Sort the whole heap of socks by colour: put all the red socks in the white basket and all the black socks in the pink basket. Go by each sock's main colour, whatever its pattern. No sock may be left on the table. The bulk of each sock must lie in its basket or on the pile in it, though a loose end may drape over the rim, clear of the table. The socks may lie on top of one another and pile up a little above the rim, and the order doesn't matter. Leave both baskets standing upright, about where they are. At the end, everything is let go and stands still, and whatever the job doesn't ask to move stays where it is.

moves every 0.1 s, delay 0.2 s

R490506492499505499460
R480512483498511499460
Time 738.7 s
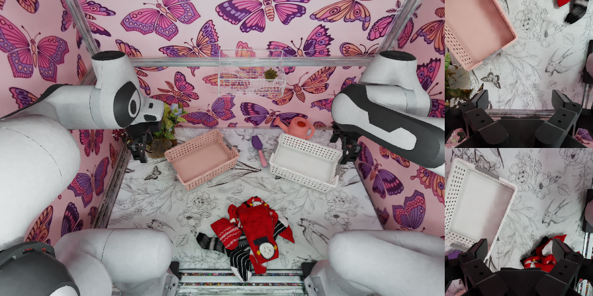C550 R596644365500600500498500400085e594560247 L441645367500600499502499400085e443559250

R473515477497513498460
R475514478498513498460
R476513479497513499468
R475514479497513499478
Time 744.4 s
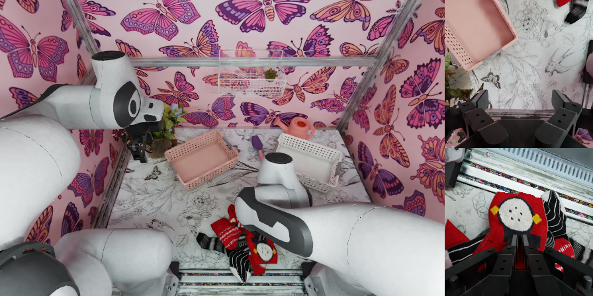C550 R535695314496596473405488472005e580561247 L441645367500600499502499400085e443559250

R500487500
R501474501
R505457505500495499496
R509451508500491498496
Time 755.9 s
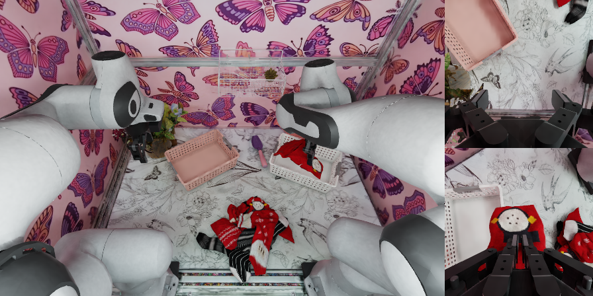C550 R582656373520597488448500415005e573556267 L441645367500600499502499400085e443559250

R521510525
R521510526
R520511525
R520513525
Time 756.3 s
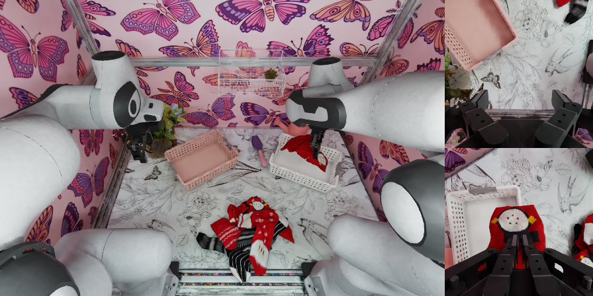C550 R591661384520597488448500415005e578553281 L441645367500600499502499400085e443559250

R519515524
R517520521
R515524519
R510530514
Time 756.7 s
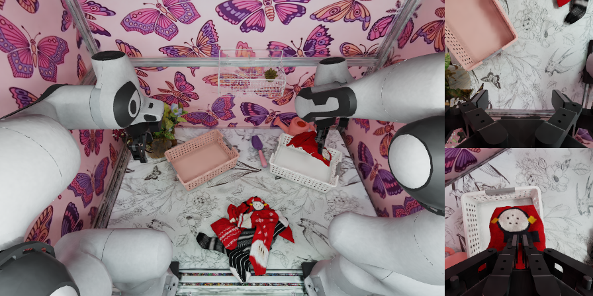C550 R600667394520597488448500415005e587552294 L441645367500600499502499400085e443559250

R507532510
R503534505
R502533502
R501535501
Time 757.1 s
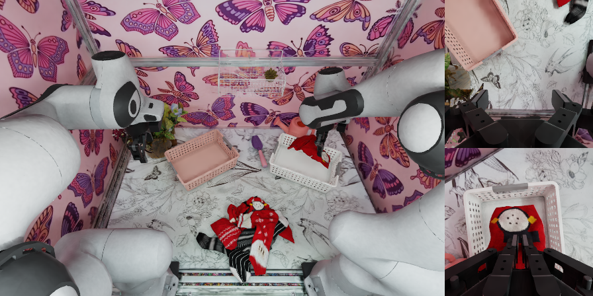C550 R604679399520597487448500415005e596554306 L441645367500600499502499400085e443559250

R501535500
R499535501
R499534500
R500531501
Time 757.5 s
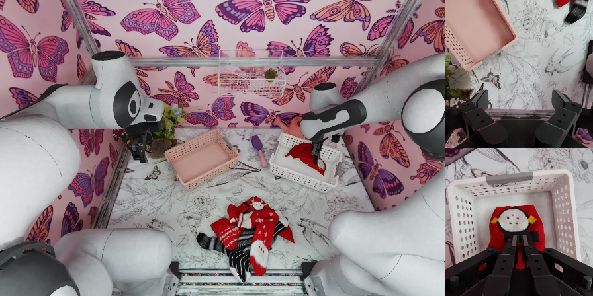C550 R605694399520597487448500415005e604558315 L441645367500600499502499400085e443559250

R501528501
R501515501
R500507499
R500502498500501501540
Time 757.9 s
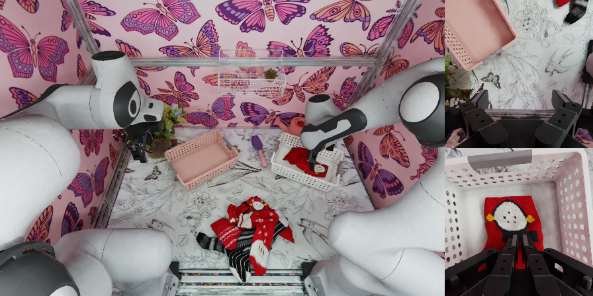C550 R605705399521597488448500415005e609563323 L441645367500600499502499400085e443559250

R500501498500501501540
R500500498500500501540
R499498500500500500533
R499480500
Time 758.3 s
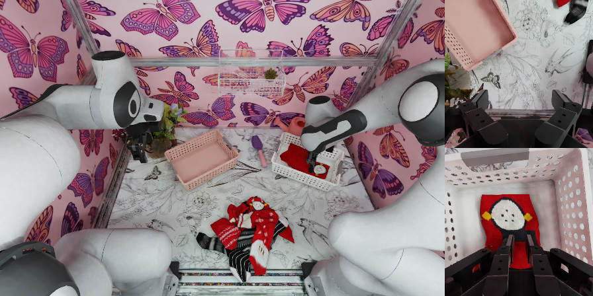C550 R605706399520597488448500415021e609563323 L441645367500600499502499400085e443559250

R500463500500500500495
R498452497500495501486
R495456492499492503484
R491464486498488506494
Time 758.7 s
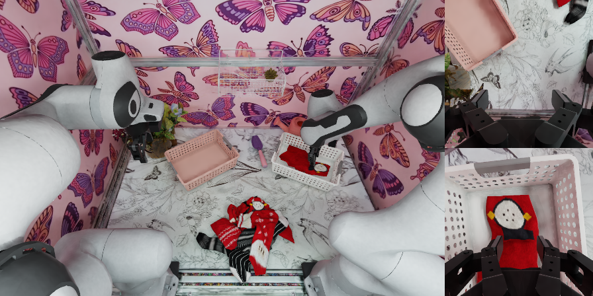C550 R605697400520597489449500414041e605560318 L441645367500600499502499400085e443559250

R490465485497484508500
R485471478497484508500
R481477475498484507500
R478487472499485507500
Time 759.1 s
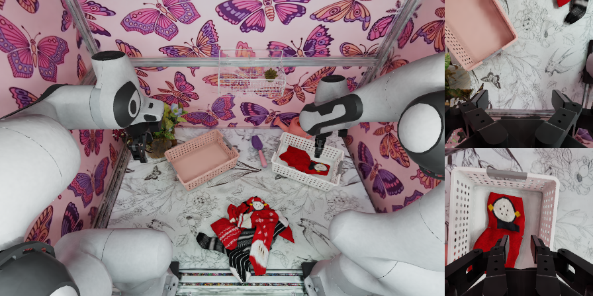C550 R601681395514598490468494405030e594554303 L441645367500600499502499400085e443559250

R478491471499486507500
R479497471498485507500
R479499472498485506500e494500473
R478502472498486506500e497500475
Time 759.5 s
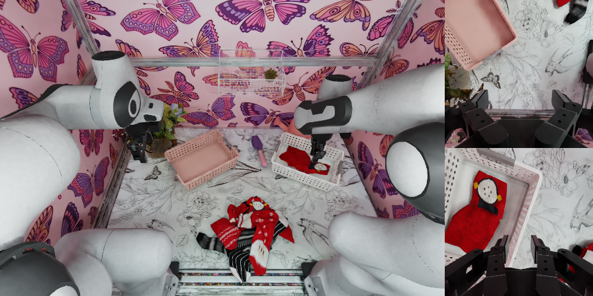C550 R592676384507599490492490401030e583552289 L441645367500600499502499400085e443559250

R478502472499486507500
R479502472499485507500
R478501471498485507500
R477502471498486506500
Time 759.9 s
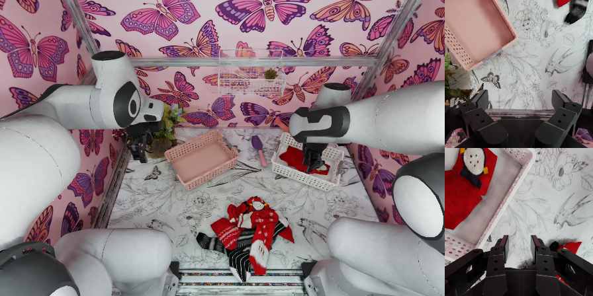C550 R583677373500599488516488402030e581552279 L441645367500600499502499400085e443559250

R479502472499486507500
R479502472499486507500
R479502472498485507500
R478502473498485506500
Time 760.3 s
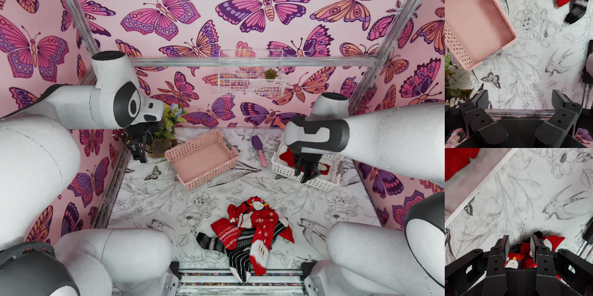C550 R574678362494599485539488409030e580554269 L441645367500600499502499400085e443559250

R478502472499486507500
R478502471499486507500
R479502471498486507500
R478502472498485506500
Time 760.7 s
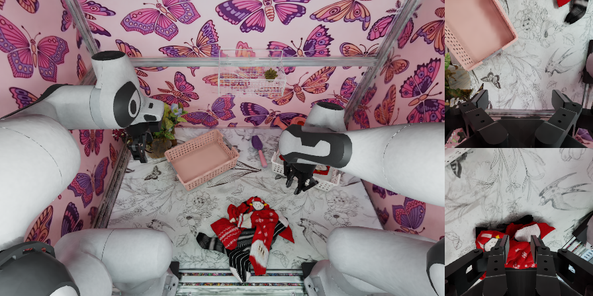C550 R565679350489597480560490420030e582555262 L441645367500600499502499400085e443559250

R478502473499485507500
R479502472499486507500
R479503471498486507500
R479504472498486506500
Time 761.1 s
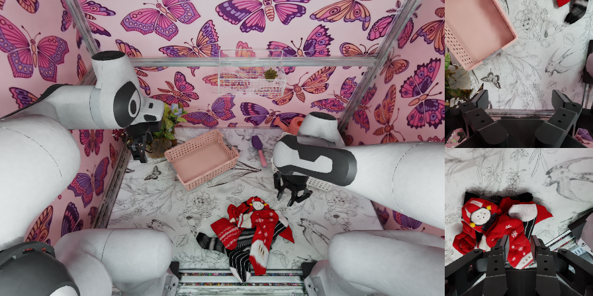C550 R556680339486596475577495436030e586556256 L441645367500600499502499400085e443559250

R478504473498486507500
R479506473499485507500
R480508473499485507500
R488506484499492503500
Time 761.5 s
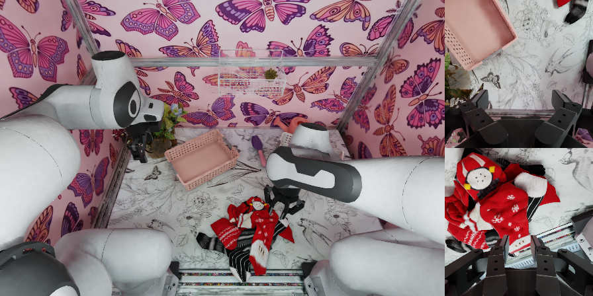C550 R547682327483593469589501455030e591557253 L441645367500600499502499400085e443559250

R490509488499494503500
R490512489499491504500
R487514486499491504500
R492508492500496502500
